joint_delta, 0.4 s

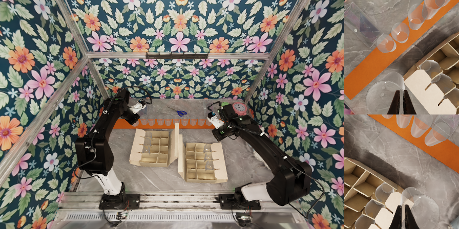R joints 19 80 71 -58 0 -13, 303 -208 179, 35 12 -93, 51 -86 9, 5. L joints -2 100 91 -60 11 39, 401 258 184, 34 -19 -92, -67 -73 -9, 5. Camera -125 41 883, 63 0 -78, 0 -100 0

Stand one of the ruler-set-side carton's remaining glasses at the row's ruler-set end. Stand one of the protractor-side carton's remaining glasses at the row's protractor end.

R344733718511350183496 L569699673505572654495
